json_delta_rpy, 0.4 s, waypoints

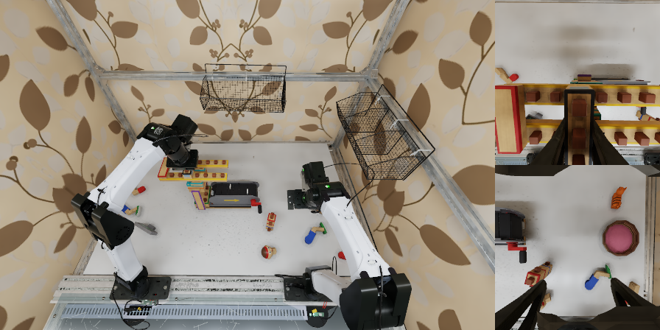R 267 -283 179, 40 0 -91, 0 -100 1, 93. L 368 150 260, 34 0 -94, 0 -100 0, 31. Camera -112 -76 867, 63 1 -78, 1 -100 0

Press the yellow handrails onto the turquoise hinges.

{"right": {"position": {"x": -0.3, "y": 0.0, "z": -0.1}, "grip": 1.00}, "left": {"position": {"x": 0.3, "y": 1.3, "z": -2.0}, "rotation": {"roll": 0.2, "pitch": 0.0, "yaw": 0.6}, "grip": 0.07}}
